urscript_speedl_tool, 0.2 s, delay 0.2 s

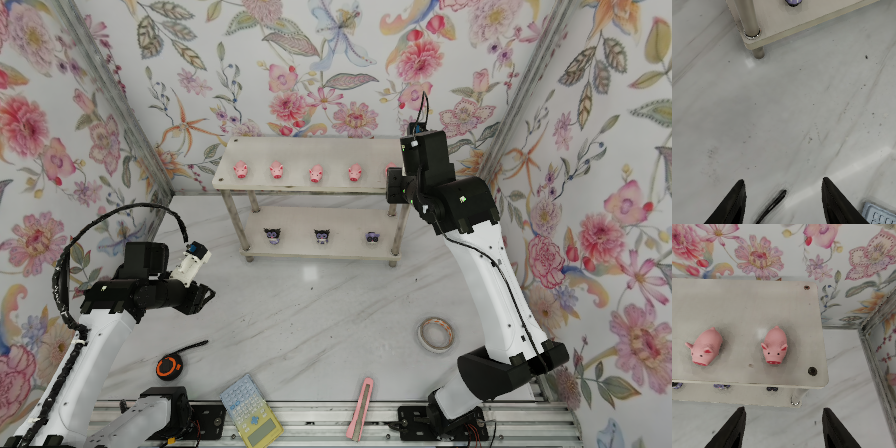R 148 463 510, 0 56 83, 100 0 0, 53. L -323 699 375, 25 83 50, 90 -1 -43, 55. Camera 876, 0 77 64, 100 0 0

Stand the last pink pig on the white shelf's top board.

speedl(in_tool([-0.017, 0.009, -0.025, 0.00, -0.02, -0.01]), a=5) # right
rq_move(106) # right
speedl(in_tool([0.000, 0.000, 0.000, 0.00, 0.00, 0.00]), a=5) # left
rq_move(104) # left
